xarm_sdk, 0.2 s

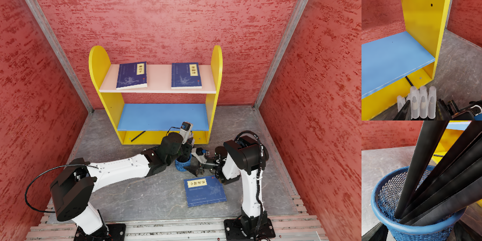R 303 -69 53, 27 95 -18, 96 -28 -2, 79. L 333 -72 214, 76 -53 -38, -57 -82 0, 30. Camera -125 -22 855, 66 -2 -75, -3 -100 0
right.set_servo_cartesian([302.8, -68.7, 53.2, -174.8, -79.5, 68.7])
right.set_gripper_position(722)
left.set_servo_cartesian([332.6, -71.8, 214.3, 179.3, -68.0, -34.1])
left.set_gripper_position(269)

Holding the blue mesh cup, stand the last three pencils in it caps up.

right.set_servo_cartesian([302.7, -68.7, 53.3, -174.9, -79.5, 69.0])
right.set_gripper_position(679)
left.set_servo_cartesian([331.9, -70.0, 197.8, 181.4, -67.1, -35.7])
left.set_gripper_position(225)
